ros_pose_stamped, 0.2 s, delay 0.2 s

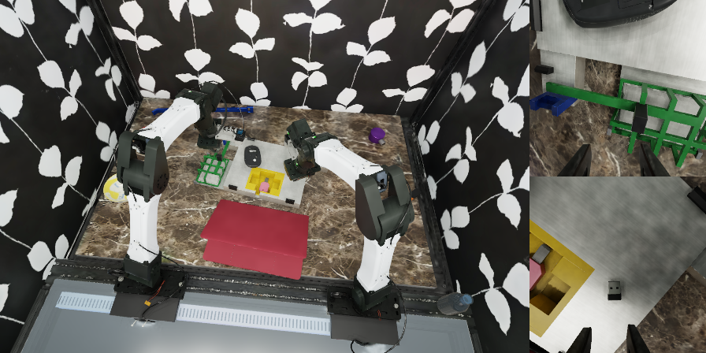R 371 -95 87, 26 13 -96, 45 -89 0, 28. L 445 183 109, 17 -11 -98, -98 0 -18, 37. Camera -175 -28 909, 54 4 -84, 9 -100 2
right_pose: {position: {x: 0.3710, y: -0.0953, z: 0.0870}, orientation: {x: -0.962, y: -0.228, z: -0.143, w: 0.036}}
right_gripper: {position: 0.0277}
left_pose: {position: {x: 0.4453, y: 0.1831, z: 0.1094}, orientation: {x: -0.699, y: 0.708, z: -0.100, w: 0.024}}
left_gripper: {position: 0.0367}

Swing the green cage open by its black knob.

right_pose: {position: {x: 0.3710, y: -0.0954, z: 0.0870}, orientation: {x: -0.962, y: -0.228, z: -0.144, w: 0.035}}
right_gripper: {position: 0.0274}
left_pose: {position: {x: 0.4329, y: 0.1743, z: 0.1063}, orientation: {x: -0.646, y: 0.763, z: -0.004, w: 0.005}}
left_gripper: {position: 0.0357}
